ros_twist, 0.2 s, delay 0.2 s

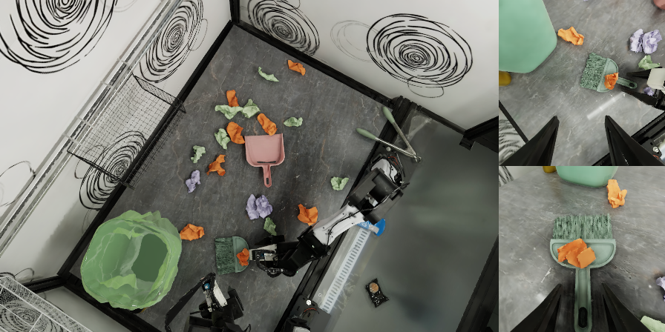R 220 158 25, 61 45 -66, 59 -81 -1, 52. L 266 320 164, 33 -28 -90, -59 -81 4, 64. Camera 282 127 1224, 10 -17 -98, -86 -51 0

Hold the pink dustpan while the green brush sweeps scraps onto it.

right_twist: {linear: {x: 0.003, y: -0.001, z: -0.001}, angular: {x: 0.00, y: 0.00, z: 0.00}}
right_gripper: {position: 0.052}
left_twist: {linear: {x: 0.000, y: 0.000, z: 0.000}, angular: {x: 0.00, y: 0.00, z: 0.00}}
left_gripper: {position: 0.064}
